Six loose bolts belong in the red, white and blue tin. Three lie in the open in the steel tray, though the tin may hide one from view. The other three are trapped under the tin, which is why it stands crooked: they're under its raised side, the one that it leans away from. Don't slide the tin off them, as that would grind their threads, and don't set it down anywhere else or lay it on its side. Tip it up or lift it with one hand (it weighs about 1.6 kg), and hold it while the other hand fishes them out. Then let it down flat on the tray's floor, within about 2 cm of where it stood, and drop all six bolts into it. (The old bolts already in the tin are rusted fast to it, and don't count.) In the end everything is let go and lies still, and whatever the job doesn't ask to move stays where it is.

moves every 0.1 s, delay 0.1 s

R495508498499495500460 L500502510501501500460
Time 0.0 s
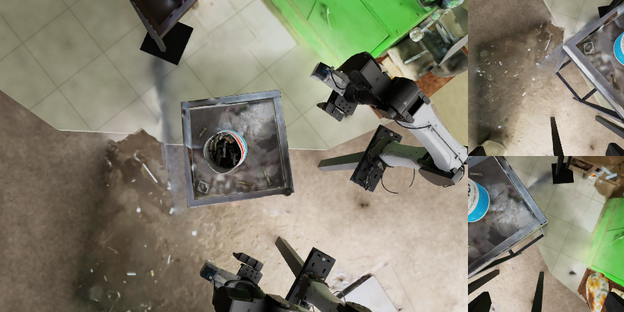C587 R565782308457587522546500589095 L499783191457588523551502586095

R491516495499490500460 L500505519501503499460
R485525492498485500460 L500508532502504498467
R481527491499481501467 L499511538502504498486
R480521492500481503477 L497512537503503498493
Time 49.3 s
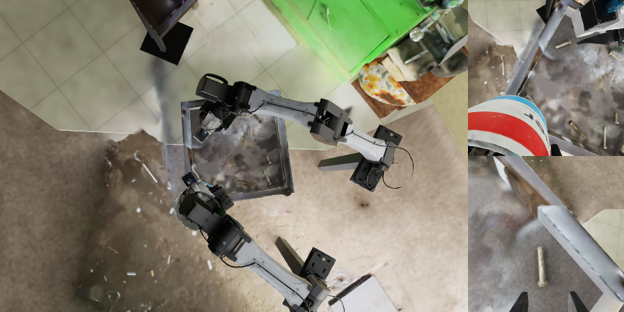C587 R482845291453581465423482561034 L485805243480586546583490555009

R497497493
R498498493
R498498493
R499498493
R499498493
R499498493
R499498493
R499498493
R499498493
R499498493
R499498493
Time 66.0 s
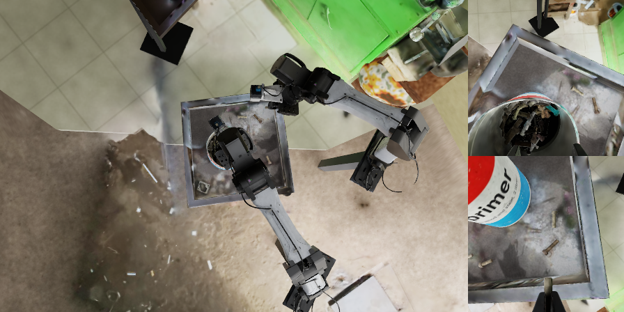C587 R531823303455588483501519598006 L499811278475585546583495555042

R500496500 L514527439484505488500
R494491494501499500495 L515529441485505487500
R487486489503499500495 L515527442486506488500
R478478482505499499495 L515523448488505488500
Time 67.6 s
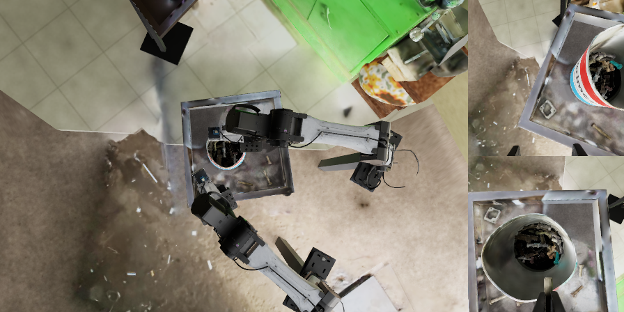C587 R503803277455589497494500600006 L484801242465583544587513547042

R487540489504502493495 L526530459490506483500
R490537493504502495495 L527530464491505482500
R490538497503502496495 L529530466491505482500
R490536497502501497495 L530531469492505481500
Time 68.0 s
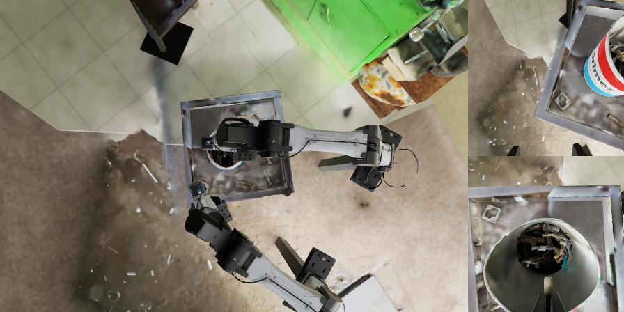C587 R501810273460592500495498600006 L480799234462582544588517545042

R490528498 L532533475492504480500
R491520498 L533534479492503479500
R491516498 L536536485493503479500
R493515498 L537536486493502478500
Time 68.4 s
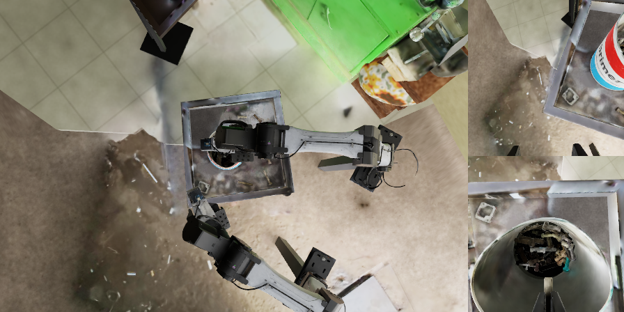C587 R500815273461592501496497600006 L479798230461581543588520543042

R494515498501500498521 L536535486493502478500
R495514498501500498521 L535534487493502478500
R495503498501500498525 L535534487494501478500
R495492498501500498510 L535534487494501479500
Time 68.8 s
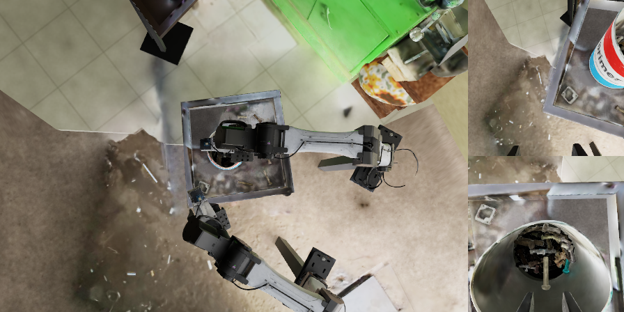C587 R500815273460592501496497600028 L480799230462582543589520542042

R498478502501500500505 L534534487494501479500
R504471507 L534534487494501479500
R509475509501500498500 L534533487494501479500
R517488518500500497500 L534533487494501479500
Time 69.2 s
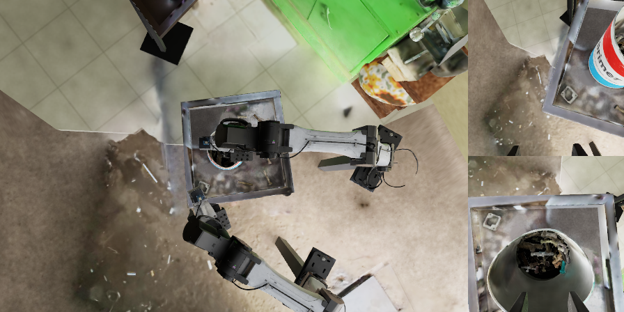C587 R499804274456590502497497600035 L480799230462582543589519542042

R524503528500500496500 L534533487494501479500
R528510533499500496500 L534533487494501479500
R526508532 L534533487494501479500
R520506529500498504500 L532531487493501480500
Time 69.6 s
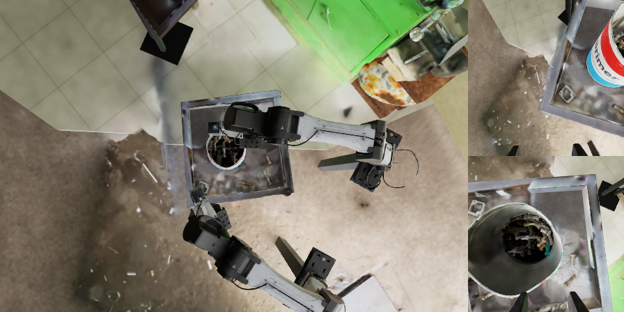C587 R507805284461592503501498600035 L481800230464583544590517541042

R517510528500497506500 L527524487494500483500
R507508518500496506500 L521518489495499487500
R500516515500496506500 L518516490495499489500
R497524513500497507500 L517515490495499489500
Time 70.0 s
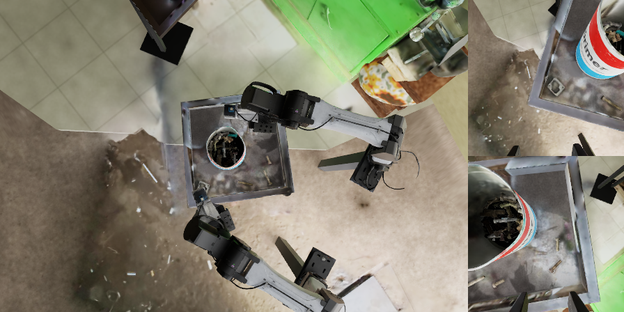C587 R516808294460592503504499600035 L484804229470585543591512540042

R500535514500497506500 L516514490495499490500
R497524511500498506500 L516514490495499490500
R491522510501498507500 L516513490495499490500
R487524506502497508500 L516513490495499490500
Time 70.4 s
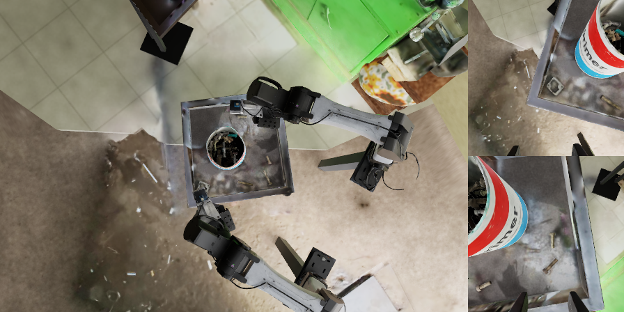C587 R519819298460592501505501600035 L484804229471585543591511539042

R489535504501497507500 L516513490495499490500
R490530505501498506500 L515513490495499490500
R487528505502498506500 L515513490495499490500
R483526505502498507500 L514512491495499491500
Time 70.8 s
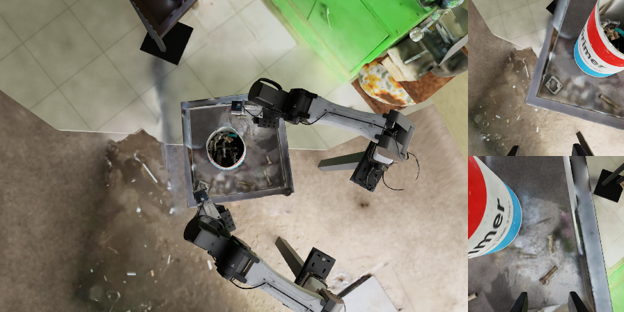C587 R519830298458591501505501600035 L485804229472586543591511539042

R485530503501498505500 L513511492495499492500
R487532502500498503500 L512511492496499492500
R488530502 L512511493496499492500
R490527502 L512511493496499492500
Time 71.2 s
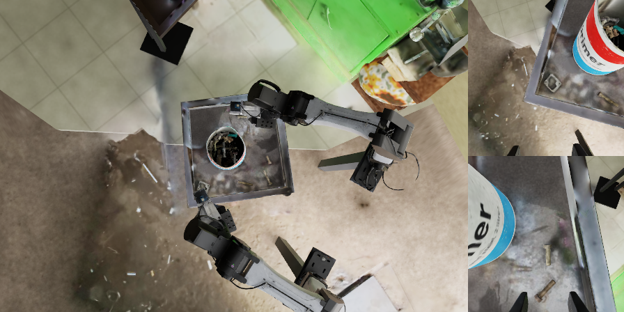C587 R517836299454589502505500600035 L485804229472586542591510539042

R491523501 L512511493496499492500
R493521501 L512511493496499492500
R494520500 L512511493496499492500
R495521499 L510510494496499493500
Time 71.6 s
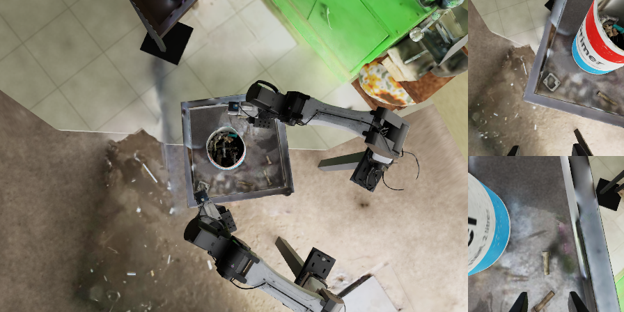C587 R515840300453588503505500600035 L486805228474587542591509540042

R495522499 L508508495497499495500
R495522499 L504506497498500497500
R496520499 L503505498
R497517498 L502505498
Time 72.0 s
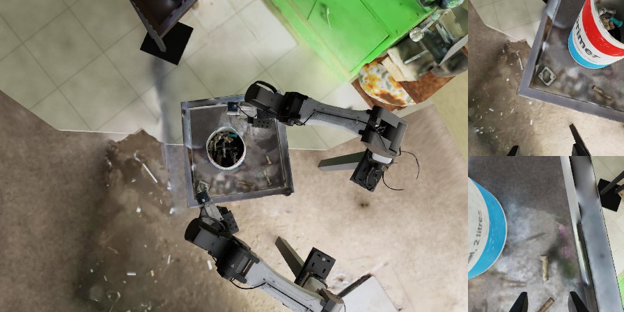C587 R514842300452588503505500600035 L488806227476588540591506540042

R498514498 L502505498
R498514498 L502505499
R499513498 L502504498
R499514497 L502504498
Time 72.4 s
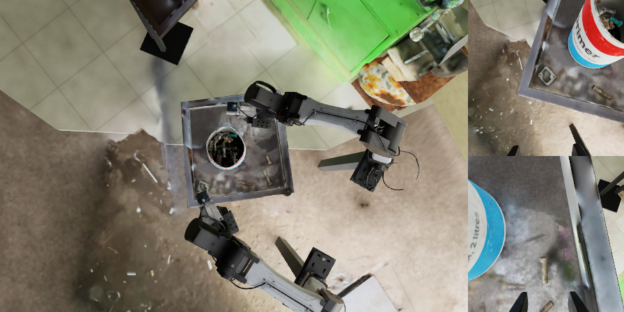C587 R514843300452588503505499600035 L488806227476589540591506540042

R499514497 L502505499
R499514497 L502504499
R499514497 L502504499
R499514497 L502504499
R500512498 L502504499
R500508498 L502504499
R499502499 L501504499
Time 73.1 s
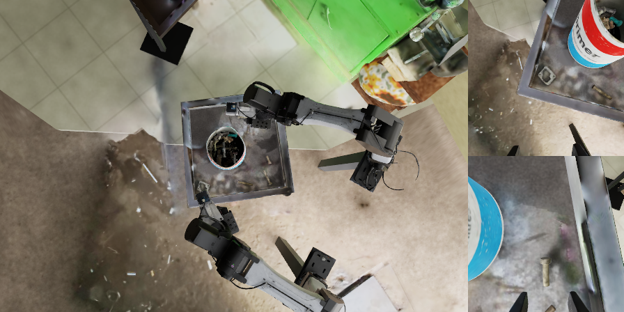C587 R514846300454589502504501600035 L488806227477589540591506540042

R498499499 L501504499
L501503499
L500503499
L500503500
L500502500
L500502500
L500502500
L500502500
L500502500
L500502500
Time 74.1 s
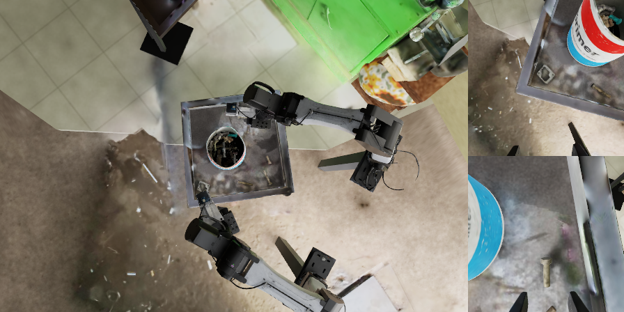C587 R514846300453588501504500600035 L488807227477589539591506540042

L500502500
L500502500
L500502500
R493505501501498502500 L508501501499500500493
R487510502502496504500 L516499503499499500493
R488514502502495504500 L527505505
R491514501501496503500 L535506506501498503500
R494511500501497502500 L533504505502497506500
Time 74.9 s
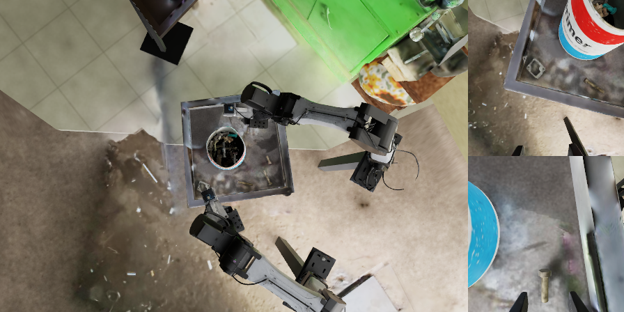C587 R511850301452587501500499600035 L495812227482591537592503539036

R498511499 L528502507503495508500
R501512499 L524504510503494508500
R504513499 L523507511503494508500
R505513498499499498500 L523508512503494507500
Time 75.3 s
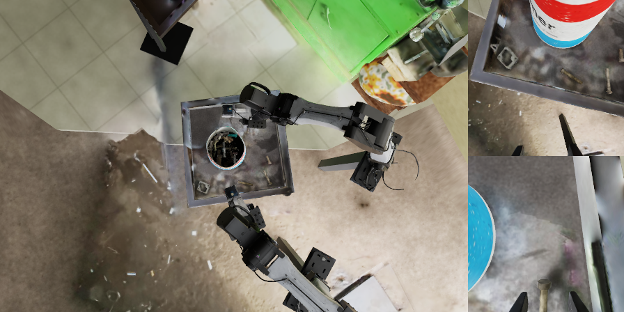C587 R510853301450587500498499600035 L509817229481592535592504538036

R505512498 L523508514503493508500
R505512498 L522507515504493508500
R506511498499500498500 L519510519504493507500
R506510498 L515512521504492507500
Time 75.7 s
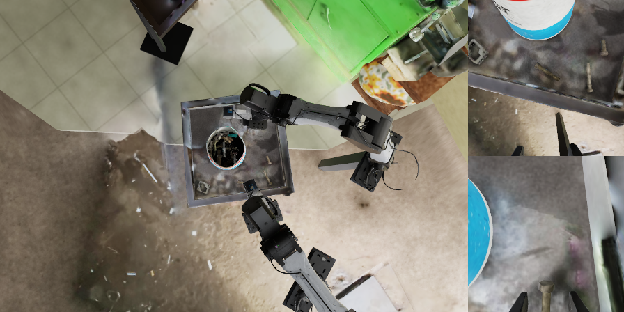C587 R510855300451587500498499600035 L521825232480592534592506538036

R508512497499500497500 L513515524504492507500
R509513497499500496500 L507510520503492506500
R511515497498500495500 L503511526502492505500
R512518497498500494500 L502512532502492504500
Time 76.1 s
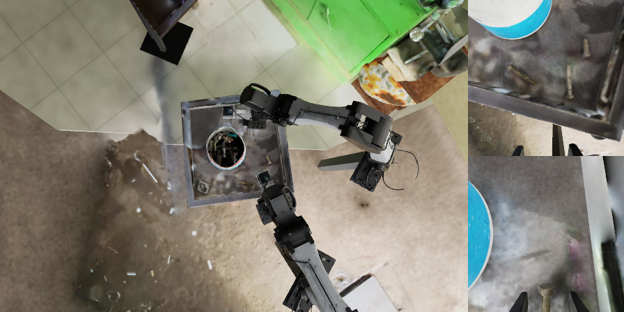C587 R510855300450586500497499600035 L529831238478592532592508539036

R513520496498500494500 L502514536501492504500
R515523496498500493487 L499516538503493504500
R517525496498500492487 L493516538505493505500
R518526497498501491493 L489512533506494505500
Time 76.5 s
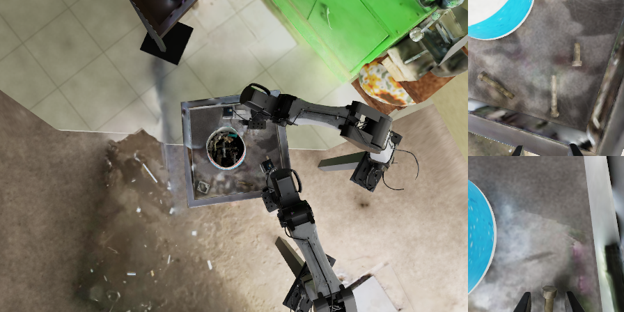C587 R509855299449586498496500600026 L533841245478594526590509542036

R519526498499502491478 L487509528506495505500
R519527498499502491478 L487505524507496506500
R520527499500502490490 L488499520507497506500
R521528499499502490490 L490495515506497505500
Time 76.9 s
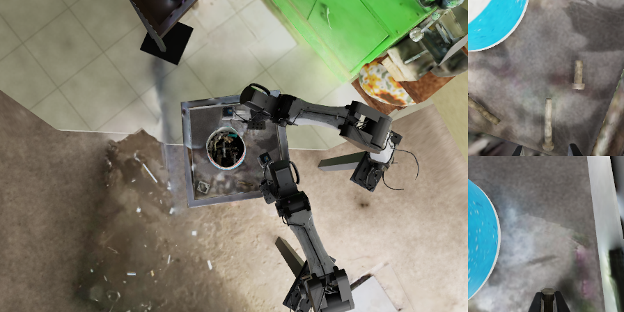C587 R509855299447585497495501600012 L532848250477594526589509545036

R522528499499502489490 L492493510504497505500
R522528499499502489490 L493494507503498504500
R520514499499502490490 L494494506503498504500
R517499500500502491490 L494494506503498504500
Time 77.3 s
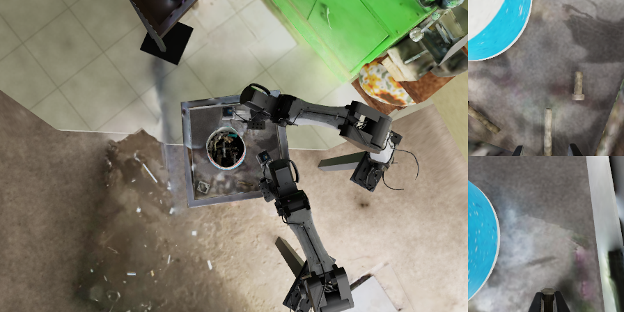C587 R508855299447585497495501600011 L531848251476593528589509546036

R515484500500502492490 L494494506502498504500
R514481501500502493490 L494495505502498504500
R513467501501502495490 L494495505502498504500
R509453501501502498490 L494495505502498503500
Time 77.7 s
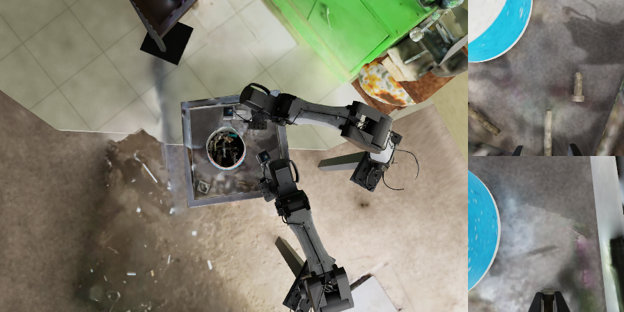C587 R511855299453588496496502600011 L531848252476593528589509546036

R507441502502502500490 L494495505502498503500
R505448502502502501490 L494495505502498503500
R507452500501503499490 L495495506502498503500
R510455498500504497490 L495495506502498503500
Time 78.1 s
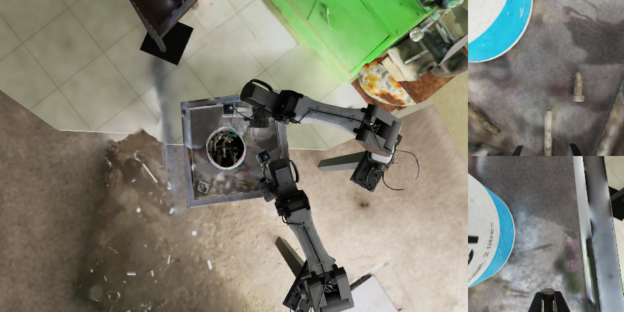C587 R511841299451587497496501600011 L531848252476593528588509546036

R509452497500505496490 L495495506502499503500
R508446495500506497490 L495495506502499503500
R506443492499506497490 L495495506502499503500
R507445489499506497490 L495495505502499503500
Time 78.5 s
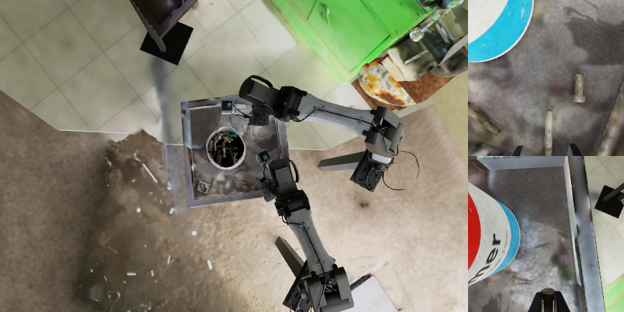C587 R510829299453588499499501600011 L531848252475593528588509546036

R506450484498507496490 L495495505502499503500
R505455480498508494490 L495495505502499503500
R506467482498507494490 L496495505502499503500
R502476478498508493490 L496495505502499503500
